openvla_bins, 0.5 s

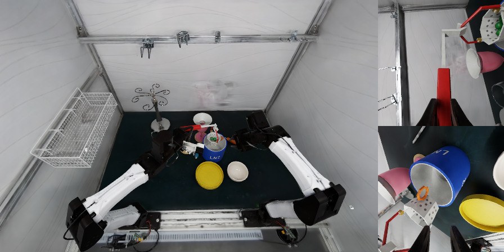R 222 84 784, -42 24 87, 27 95 -13, 28. L 7 19 708, 60 -51 62, -15 69 71, 18. Camera 888, 0 -64 -77

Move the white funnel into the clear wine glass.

128 128 128 128 128 128 79 129 127 136 128 129 129 0
